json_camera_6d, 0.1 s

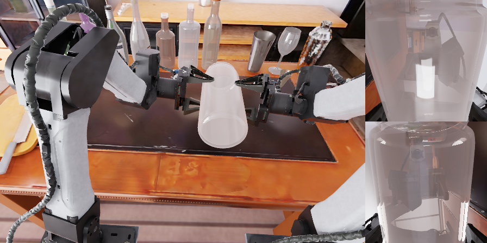R 152 -66 556, -95 -17 27, 6 74 67, 91. L 70 -80 568, 99 13 -1, 8 -71 -70, 92. Camera 531, 2 -68 -74
{"right": {"position": [0.152, -0.066, 0.556], "rotation": [0.319, -0.650, 0.689, 0.057, 0.739, 0.671], "gripper": 0.091}, "left": {"position": [0.070, -0.080, 0.568], "rotation": [0.095, -0.691, 0.717, 0.084, -0.712, -0.697], "gripper": 0.092}}

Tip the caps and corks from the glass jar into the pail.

{"right": {"position": [0.126, -0.074, 0.542], "rotation": [0.218, -0.870, 0.441, 0.075, 0.466, 0.882], "gripper": 0.088}, "left": {"position": [0.072, -0.082, 0.550], "rotation": [0.141, -0.890, 0.434, -0.011, -0.440, -0.898], "gripper": 0.080}}
